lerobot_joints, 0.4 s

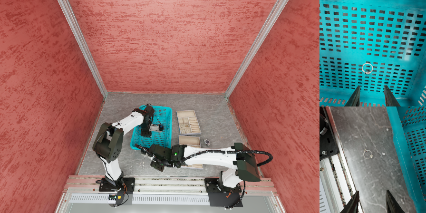R joints 78 95 70 -34 4 6, 103 95 115, 17 46 -87, 94 -34 1, 42. L joints -27 103 73 -54 5 62, 301 141 60, 3 -12 -99, -100 -3 -3, 37. Camera -122 62 880, 63 0 -77, 1 -100 0
{"right_j1.pos": 77.5, "right_j2.pos": 95.5, "right_j3.pos": 69.8, "right_j4.pos": -34.2, "right_j5.pos": 3.7, "right_j6.pos": 5.8, "right_grip.pos": 43, "left_j1.pos": -27.0, "left_j2.pos": 102.8, "left_j3.pos": 72.6, "left_j4.pos": -54.4, "left_j5.pos": 5.4, "left_j6.pos": 62.3, "left_grip.pos": 38}

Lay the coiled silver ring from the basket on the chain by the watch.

{"right_j1.pos": 80.3, "right_j2.pos": 105.4, "right_j3.pos": 71.2, "right_j4.pos": -19.5, "right_j5.pos": 8.5, "right_j6.pos": 12.1, "right_grip.pos": 43, "left_j1.pos": -27.4, "left_j2.pos": 106.1, "left_j3.pos": 75.5, "left_j4.pos": -53.6, "left_j5.pos": 4.1, "left_j6.pos": 61.2, "left_grip.pos": 39}
